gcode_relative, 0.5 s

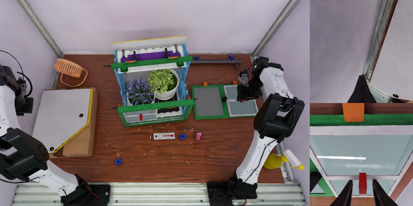R 418 -437 30, -4 0 -100, 3 -100 0, 37. L 303 565 170, -7 43 -90, 12 -89 -43, 0. Camera 9 11 875, 42 0 -91, -2 -100 -1

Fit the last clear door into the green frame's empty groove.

T1 G91 G1 X-0.3 Y0.8 Z-1.8 A0.2 B0.1 C0.0 S0.0
